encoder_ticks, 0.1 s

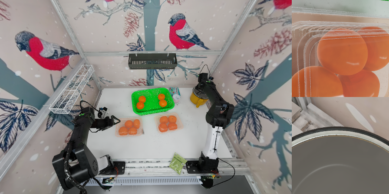R joints -8 132 124 -43 30 33, 568 -472 151, 45 -56 -70, -78 -62 0, 22. L joints 24 77 54 -63 43 13, 255 291 139, 32 -60 -73, 4 -76 65, 93. Camera -50 58 804, 64 0 -77, -1 -100 -1
1961,3551,3454,1554,2390,2423,22,2320,2921,2665,1335,2534,2190,93

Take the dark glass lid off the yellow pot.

1960,3554,3452,1539,2373,2421,9,2320,2921,2665,1335,2534,2190,93
